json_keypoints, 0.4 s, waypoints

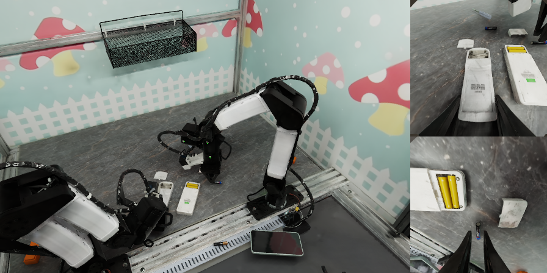R 177 -144 35, -1 -1 -100, 83 -56 -1, 19. L 141 77 13, 69 -46 -56, -57 -82 -1, 52. Camera -416 156 759, 71 -33 -63, -43 -90 -1
{"right": {"points": [178.6, -142.3, 154.7, 160.8, -133.1, 34.8, 192.8, -154.7, 34.6]}, "left": {"points": [58.4, 132.9, 80.5, 120.4, 47.6, 12.8, 161.2, 106.8, 13.9]}}

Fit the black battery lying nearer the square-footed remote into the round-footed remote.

{"right": {"points": [176.5, -145.3, 149.6, 159.3, -135.1, 29.6, 191.9, -157.0, 29.5]}, "left": {"points": [58.5, 132.8, 80.6, 131.8, 63.9, 13.3, 149.9, 90.2, 13.7]}}
